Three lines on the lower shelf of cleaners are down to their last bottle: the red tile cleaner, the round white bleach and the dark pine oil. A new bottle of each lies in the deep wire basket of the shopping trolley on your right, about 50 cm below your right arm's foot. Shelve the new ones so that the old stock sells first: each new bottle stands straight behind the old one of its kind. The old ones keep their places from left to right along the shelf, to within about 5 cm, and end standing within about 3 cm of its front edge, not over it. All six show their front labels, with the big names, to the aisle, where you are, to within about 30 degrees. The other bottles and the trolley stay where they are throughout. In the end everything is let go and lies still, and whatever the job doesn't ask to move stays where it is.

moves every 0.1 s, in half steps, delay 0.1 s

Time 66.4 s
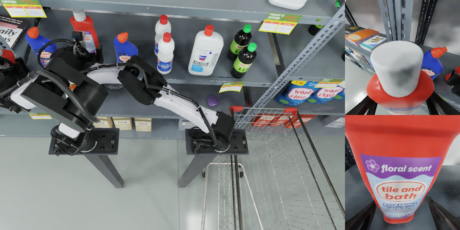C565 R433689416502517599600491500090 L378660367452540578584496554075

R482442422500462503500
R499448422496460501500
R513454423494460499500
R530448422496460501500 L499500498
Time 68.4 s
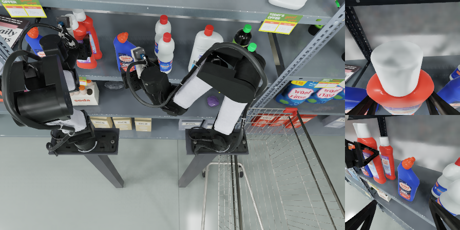C565 R483666379445520581582494557090 L430660404500525597600498501075

R506494501 L495560509493492495490
R506494501 L494550499492492496490
R503498500 L496540495493494498490
L497530492496494498490
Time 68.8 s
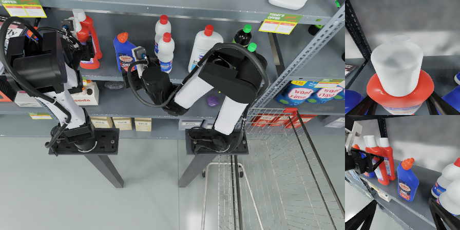C565 R483665379445519581582495557090 L430666408499525597600497502075

L498526491496494498490
L498526488493494498490
L497524487493494498490
L497522487493494498490
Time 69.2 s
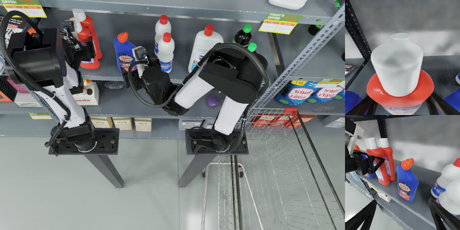C565 R484665379445519581582495557090 L430667408499524597600498502075

L497522487493494498490
L497520487493494498490
L497520487493496498490
L500520487493496498490
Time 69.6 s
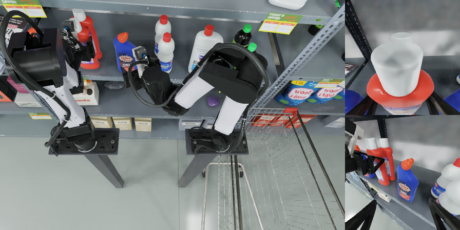C565 R484665379445519581582495557090 L429668408498524597600497503075

L501516489
L501510494497500500518
L501508494497500500518
L502508496497500500516
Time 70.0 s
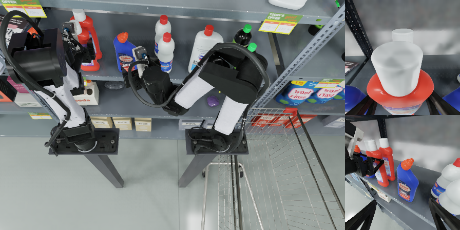C565 R484665379445519581582495557090 L429668407496524597600498504083

L501518494493500498500
L501518494493500498500
L501516494493500498500
L501514494
